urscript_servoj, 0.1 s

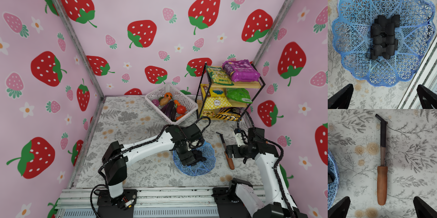R joints -17 52 42 -59 -7 -19, 196 -340 118, 39 2 -92, 6 -100 0, 91. L joints -64 104 93 -64 1 5, 174 -52 152, 9 -24 -97, -93 -36 0, 91. Camera -123 58 885, 63 -1 -77, -2 -100 0
servoj([-0.2935, 0.8994, 0.7252, -1.0216, -0.1278, -0.3252]) # right
rq_move(1) # right
servoj([-1.1104, 1.8126, 1.6205, -1.1223, 0.0143, 0.0924]) # left
rq_move(1) # left

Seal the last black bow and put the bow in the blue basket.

servoj([-0.2927, 0.8992, 0.7292, -1.0505, -0.1330, -0.3225]) # right
rq_move(0) # right
servoj([-1.1110, 1.7980, 1.6056, -1.1394, 0.0102, 0.0925]) # left
rq_move(0) # left
